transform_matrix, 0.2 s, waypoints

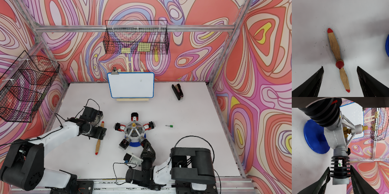R 188 -62 81, 98 3 -18, 18 -24 95, 46. L 279 222 57, 30 -8 -95, -26 -97 0, 75. Camera -124 -58 881, 64 0 -77, -1 -100 0
right matrix: 0.019 0.180 0.983 0.188 0.970 -0.241 0.025 -0.062 0.242 0.954 -0.179 0.081; gripper: 0.046
left matrix: 0.917 -0.261 0.303 0.279 -0.247 -0.965 -0.084 0.222 0.315 0.002 -0.949 0.057; gripper: 0.075

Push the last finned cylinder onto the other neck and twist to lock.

right matrix: 0.017 0.181 0.983 0.193 0.970 -0.242 0.028 -0.057 0.243 0.953 -0.180 0.081; gripper: 0.000
left matrix: 0.917 -0.261 0.303 0.279 -0.249 -0.965 -0.079 0.222 0.313 -0.003 -0.950 0.058
